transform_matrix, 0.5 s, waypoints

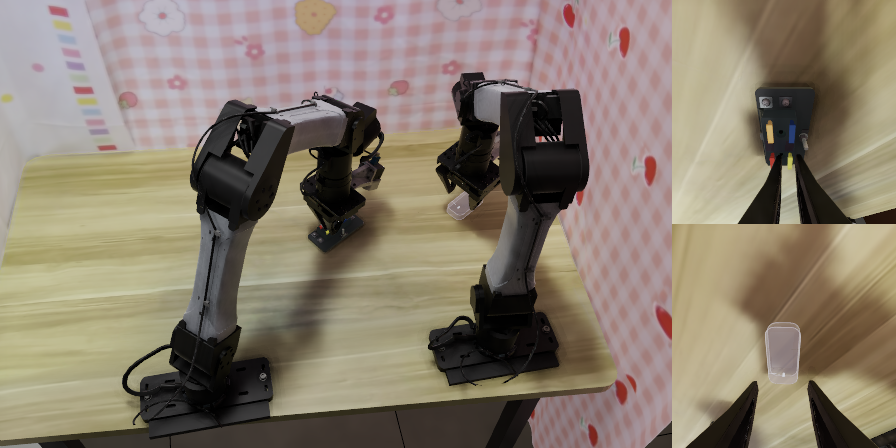R 279 -260 46, 6 0 -100, -84 -54 -5, 52. L 264 -10 33, -4 6 -100, -84 -54 0, 16. Camera -480 116 980, 61 -11 -78, -18 -98 0
right matrix: 0.543 -0.838 0.058 0.279 -0.839 -0.544 -0.004 -0.260 0.035 -0.047 -0.998 0.046; gripper: 0.052
left matrix: 0.535 -0.844 -0.041 0.264 -0.842 -0.536 0.059 -0.010 -0.071 0.003 -0.997 0.033; gripper: 0.016

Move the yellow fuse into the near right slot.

right matrix: 0.542 -0.837 0.082 0.280 -0.839 -0.544 -0.007 -0.259 0.050 -0.065 -0.997 0.053; gripper: 0.053
left matrix: 0.533 -0.845 -0.047 0.262 -0.842 -0.535 0.063 -0.009 -0.079 0.006 -0.997 0.031; gripper: 0.015
